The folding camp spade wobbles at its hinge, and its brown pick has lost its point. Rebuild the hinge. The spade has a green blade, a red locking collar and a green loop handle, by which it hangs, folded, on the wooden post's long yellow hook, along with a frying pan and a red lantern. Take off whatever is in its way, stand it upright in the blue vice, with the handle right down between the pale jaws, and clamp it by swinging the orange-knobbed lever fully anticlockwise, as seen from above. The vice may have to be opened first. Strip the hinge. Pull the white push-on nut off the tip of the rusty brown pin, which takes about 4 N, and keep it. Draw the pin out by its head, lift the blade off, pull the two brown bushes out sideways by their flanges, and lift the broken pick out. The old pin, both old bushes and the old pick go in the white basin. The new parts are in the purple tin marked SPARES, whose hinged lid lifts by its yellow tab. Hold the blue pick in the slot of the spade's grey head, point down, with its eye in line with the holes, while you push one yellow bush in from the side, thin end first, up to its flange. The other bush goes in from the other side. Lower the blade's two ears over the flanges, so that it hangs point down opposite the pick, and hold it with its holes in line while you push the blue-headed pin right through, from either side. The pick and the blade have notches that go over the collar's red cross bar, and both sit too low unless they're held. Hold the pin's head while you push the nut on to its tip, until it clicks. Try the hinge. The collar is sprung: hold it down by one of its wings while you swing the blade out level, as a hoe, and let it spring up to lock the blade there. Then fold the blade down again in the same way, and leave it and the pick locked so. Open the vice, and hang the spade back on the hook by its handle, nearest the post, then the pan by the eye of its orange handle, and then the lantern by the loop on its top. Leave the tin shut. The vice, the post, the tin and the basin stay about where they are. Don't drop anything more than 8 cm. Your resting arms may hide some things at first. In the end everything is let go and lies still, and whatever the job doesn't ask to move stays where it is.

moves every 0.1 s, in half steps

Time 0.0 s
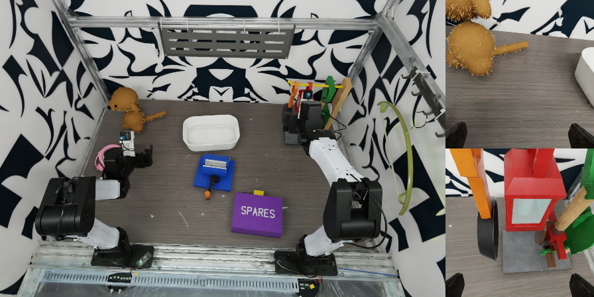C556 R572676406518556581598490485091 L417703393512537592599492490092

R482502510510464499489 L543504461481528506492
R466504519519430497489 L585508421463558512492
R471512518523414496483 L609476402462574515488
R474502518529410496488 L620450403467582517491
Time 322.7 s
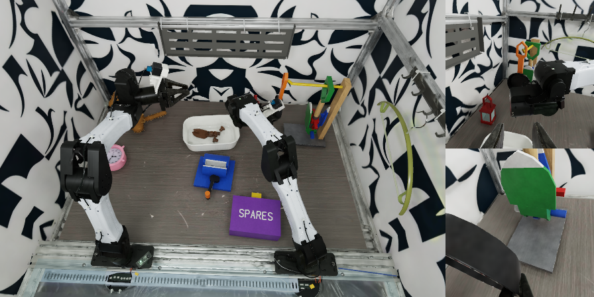C556 R554691418585539536530521407005 L470644410597501524524498403028

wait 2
R503500500
R508500500501502499495
R511498501
R514494501
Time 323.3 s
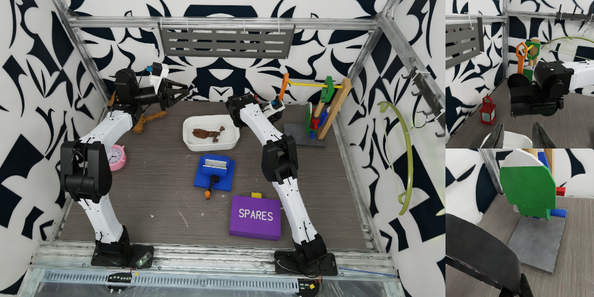C556 R555692418585539536530521407005 L470644410597501524524498403028

R515496502
R514490504506500500495
R519484507510500502495
R526482508511498503495
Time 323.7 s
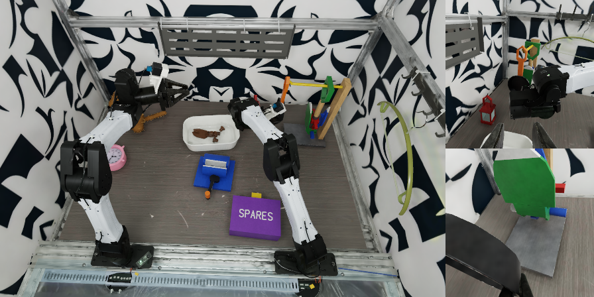C556 R557695419586537535529521407005 L470644410597501524524498403028

R541482506507496505495
R549482507504496504495
R561482507503496506495
R565476509505496506495
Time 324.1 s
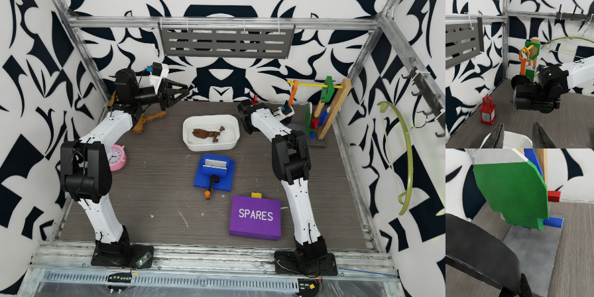C556 R567698417586537534528520406005 L470644410597501524524498403028

R559468503505494506495
R551468503505494506495
R540470502505496506495
R521470505507494505495
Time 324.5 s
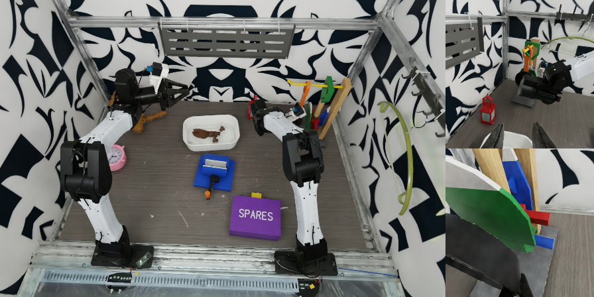C556 R577698416587538533528519406005 L470644410597501524524498403028

R514476506507494505495
R511480503504494504495
R514482504504496504495
R513482502504496504495
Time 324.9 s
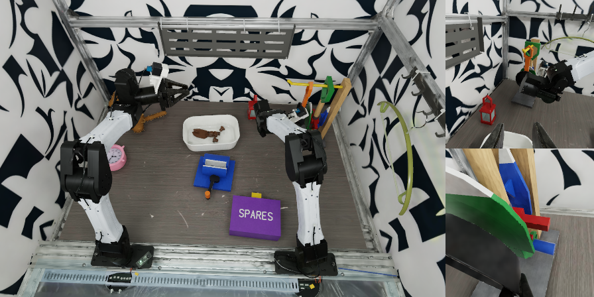C556 R579699416586537534528520406005 L470644410597501524524498403028

R508488500
R504494499501496504495
R501498499500498506495
R503502497
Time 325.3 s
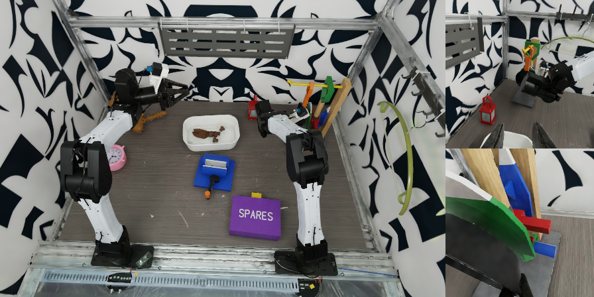C556 R580699416586536535529521407005 L470644410597501524524498403028

R502502496
R502500496
R502500496
R502500496
R502500496
R502502496
R502500496
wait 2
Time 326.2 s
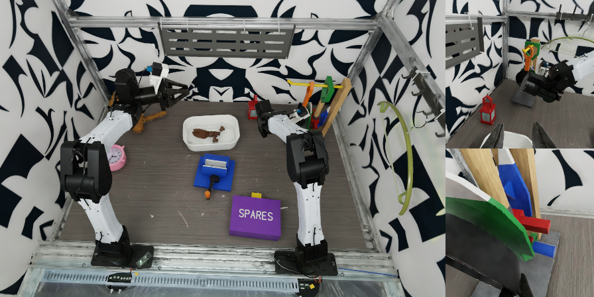C556 R580699416586537535529520407005 L470644410597501524524498403028

hold
hold
hold
hold
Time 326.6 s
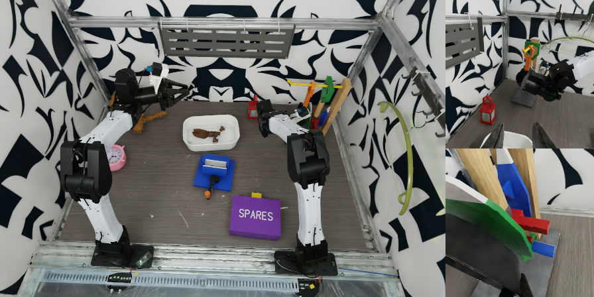C556 R580699416585539535529521407005 L470644410597501524524498403028

hold
R499500501500500500521
R499500501500500500521
R499498501501500499516
R498494504
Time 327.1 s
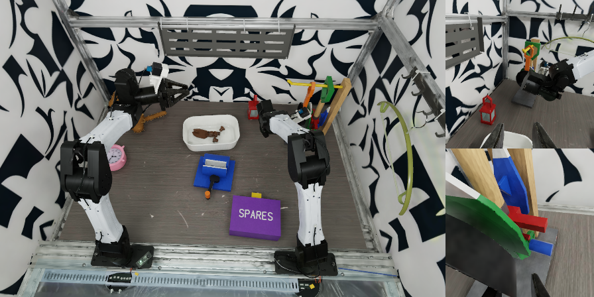C556 R580700415585541534529519406025 L470644410597501524524498403028

R497492503
R498492504
R466478498503496494500
R434466489502492493500
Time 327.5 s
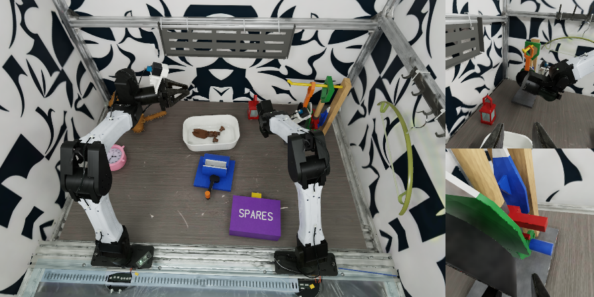C556 R579700415584541535529520406025 L470644410597501524524498403028

R414460512503476492500
R404452540508458490500
R422456554508448488500
R436460560508444488500
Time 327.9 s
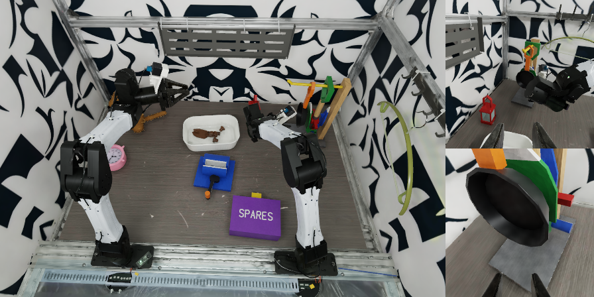C556 R566698417578537551548517414025 L470644410597501524524498403028

R434468573506434486500
R421472579505424488500
R414478580504416486500
R408476583504412486500
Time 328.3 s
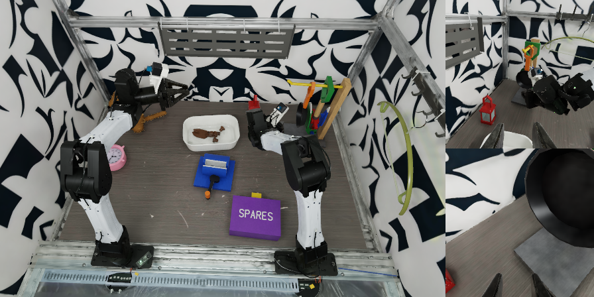C556 R558701424560537572574509433025 L470644410597501524524498403028

R402474583505410488505
R398474578505408488505
R401484573504408486500
R404498567501408486500
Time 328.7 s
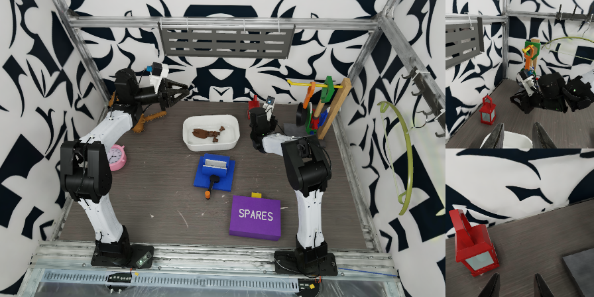C556 R545699434528536589595504469030 L470644410597501524524498403028

R420506567502420487500
R431514570501430489500
R448508555503450494500
R461498535506466497500
